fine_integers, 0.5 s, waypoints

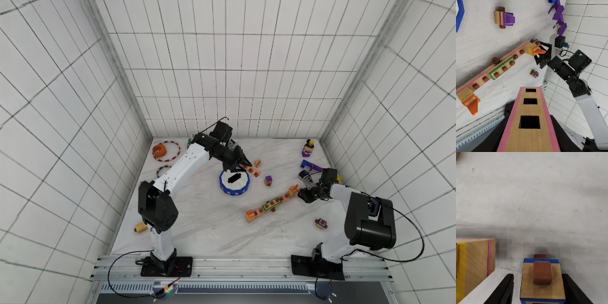R 327 -330 29, 42 24 -87, 47 -88 -1, 45. L 320 -18 272, -1 -77 -64, 17 -63 75, 31. Camera -129 61 893, 65 0 -76, 0 -100 0
32748,-32953,2923,-28286,-7056,-7328,4516,32003,-1789,27211,22635,1914,-973,3086

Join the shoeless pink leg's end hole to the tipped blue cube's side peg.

32808,-33126,2904,-28319,-6951,-7466,4436,31985,-1774,27261,22664,1985,-993,0
